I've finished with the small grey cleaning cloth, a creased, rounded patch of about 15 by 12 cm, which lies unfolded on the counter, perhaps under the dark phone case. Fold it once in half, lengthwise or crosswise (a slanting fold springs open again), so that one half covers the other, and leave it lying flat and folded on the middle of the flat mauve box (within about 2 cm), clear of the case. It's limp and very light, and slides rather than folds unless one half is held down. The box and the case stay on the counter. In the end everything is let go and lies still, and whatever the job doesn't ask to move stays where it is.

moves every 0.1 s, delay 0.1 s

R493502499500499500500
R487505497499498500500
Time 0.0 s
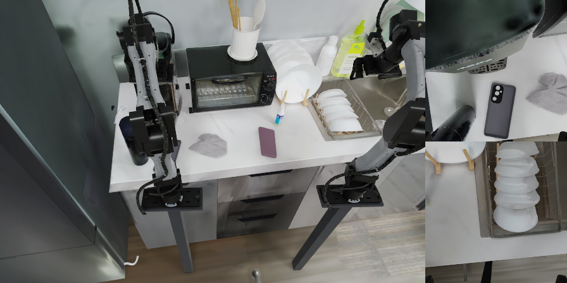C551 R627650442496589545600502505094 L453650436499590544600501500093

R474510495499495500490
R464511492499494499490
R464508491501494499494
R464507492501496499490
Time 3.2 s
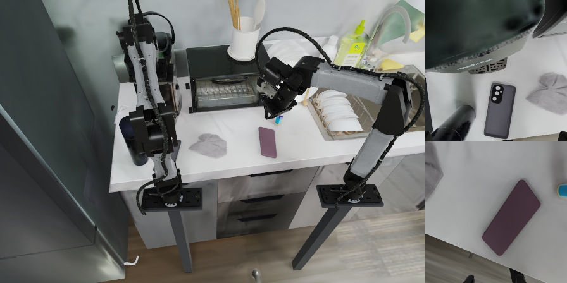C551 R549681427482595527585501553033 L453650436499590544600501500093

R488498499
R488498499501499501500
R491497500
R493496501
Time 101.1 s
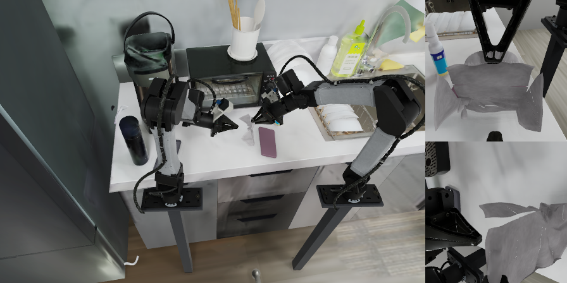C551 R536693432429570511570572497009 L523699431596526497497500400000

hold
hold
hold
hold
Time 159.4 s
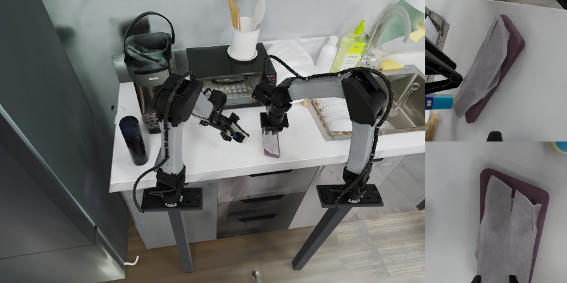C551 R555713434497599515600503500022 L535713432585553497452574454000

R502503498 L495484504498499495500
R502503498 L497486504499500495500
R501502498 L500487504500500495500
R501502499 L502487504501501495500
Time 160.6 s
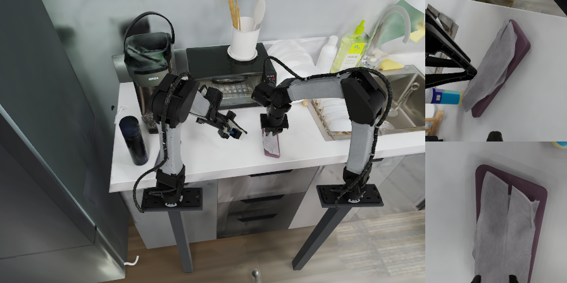C551 R556714434499599514600501499022 L533710432587550496455575451000

hold
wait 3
R500494499
R501488498
R501473495
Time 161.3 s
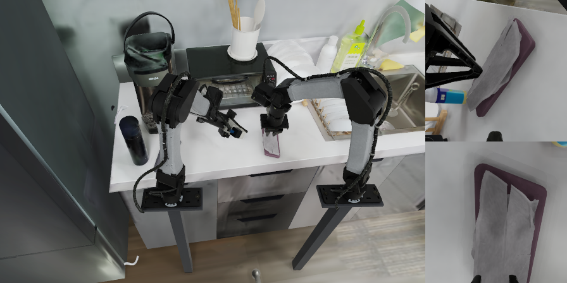C551 R556714433499599513600501499022 L533709433587549497455575452000

R500457493501501501500
R498442493502502502500
R499434493503503503500
R502445493503503502500
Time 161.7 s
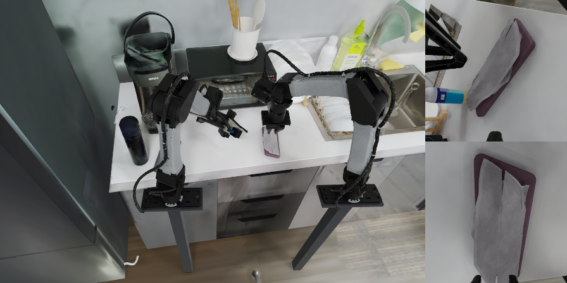C551 R556705431501599512600500499022 L533709433587549497455575451000

R505459493
R506476494
R504483497
R501486500
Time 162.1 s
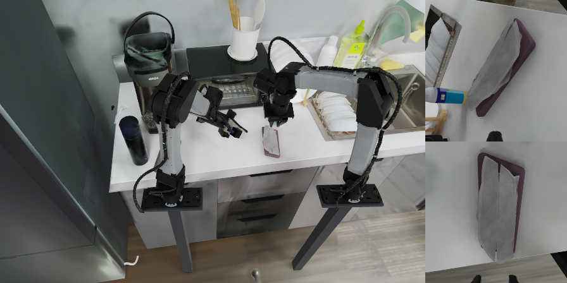C551 R557696429501599512600499497022 L533709433587549497455575451000

R499486501502501503500
R498485502503501503500
R498487502503501503500
R498490502502500503500
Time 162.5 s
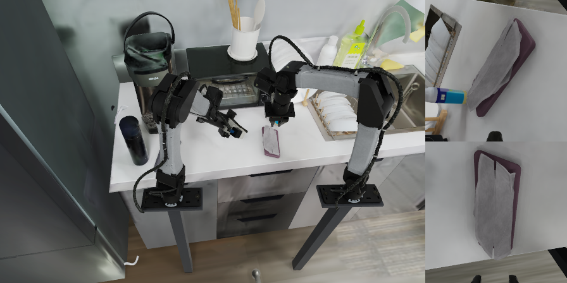C551 R557695429501599513600499496022 L533709433587549497455575452000

R499495501
hold
hold
hold
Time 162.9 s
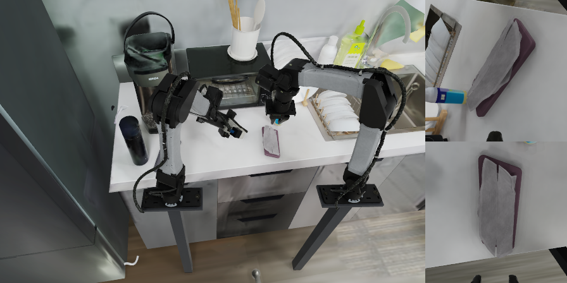C551 R557692429500599514600501496022 L533709433587549497455575452000

L500501500500500500524
L500501500500500500524
L500501500500500500515
hold
hold
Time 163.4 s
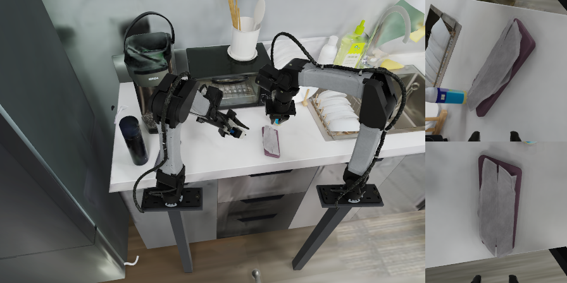C551 R557692429500599514600501496022 L533709433587549497455575452024

hold
hold
hold
hold
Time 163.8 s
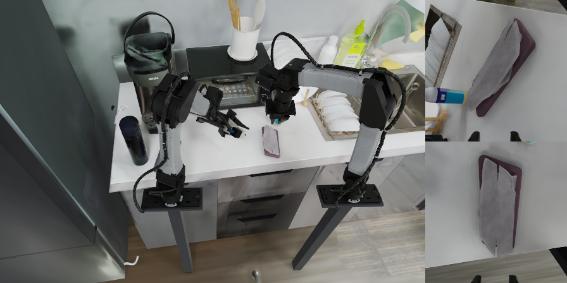C551 R557692429499599514600501496022 L533709433587549497456575452024

hold
hold
hold
hold
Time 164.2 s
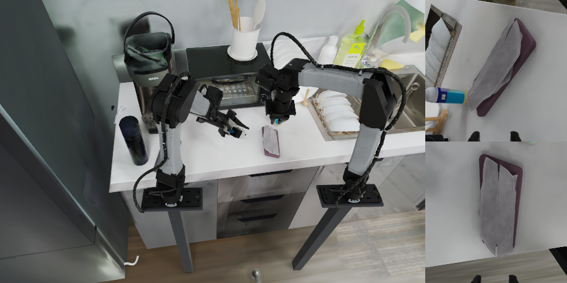C551 R557692429499599514600501497022 L533709433587549497456576452024

hold
hold
hold
hold
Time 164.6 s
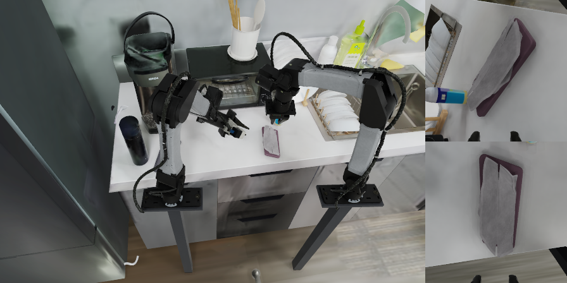C551 R557692429499599514600501497022 L533709433587549497456576452024

done
